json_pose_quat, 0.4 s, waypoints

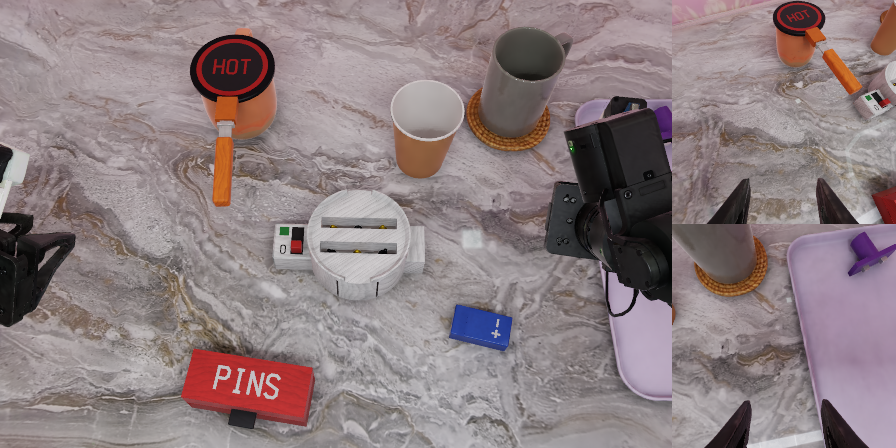R 316 -242 98, 55 -13 -82, -18 -98 3, 50. L 262 290 165, 69 -32 -65, -42 -91 0, 46. Camera -5 1 723, 45 2 -89, 1 -100 -2
{"right": {"position": [0.316, -0.242, 0.098], "rotation": [0.043, 0.952, -0.079, 0.293], "gripper": 0.050}, "left": {"position": [0.262, 0.290, 0.165], "rotation": [0.089, 0.888, -0.196, 0.406], "gripper": 0.046}}

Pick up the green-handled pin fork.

{"right": {"position": [0.311, -0.294, 0.097], "rotation": [0.023, 0.954, -0.080, 0.287], "gripper": 0.051}}
